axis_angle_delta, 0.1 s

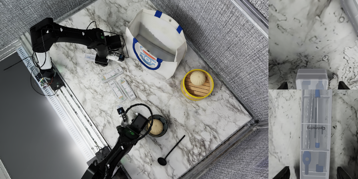R 180 -189 27, 7 35 -94, 98 -21 -1, 59. L 296 189 25, -2 1 -100, -73 -68 0, 65. Camera 146 -298 1167, 15 21 -97, 81 -59 0

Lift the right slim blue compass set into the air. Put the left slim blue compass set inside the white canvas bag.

right position: 0.1 0.1 -1.0; rotation: -0.71 0.60 -0.38 0.2; gripper: 6.0
left position: 0.2 -0.1 -0.8; rotation: -0.79 -0.61 0.02 0.7; gripper: 6.5
